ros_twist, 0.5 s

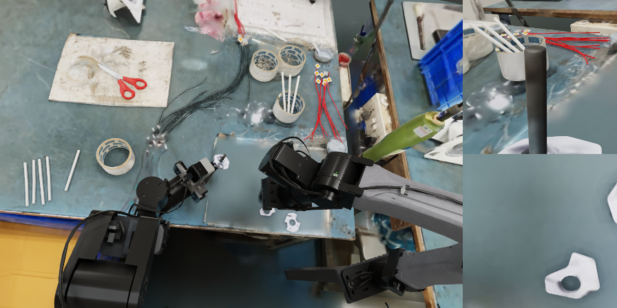R 242 -69 96, 16 11 -98, -23 -96 -15, 56. L 355 44 92, 39 -92 -5, -91 -37 -15, 7. Camera 128 152 744, 35 -22 -91, -26 -96 13

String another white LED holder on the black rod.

right_twist: {linear: {x: -0.008, y: -0.005, z: -0.035}, angular: {x: -0.07, y: 0.07, z: 0.09}}
right_gripper: {position: 0.056}
left_twist: {linear: {x: 0.000, y: 0.000, z: 0.000}, angular: {x: 0.00, y: 0.00, z: 0.00}}
left_gripper: {position: 0.000}
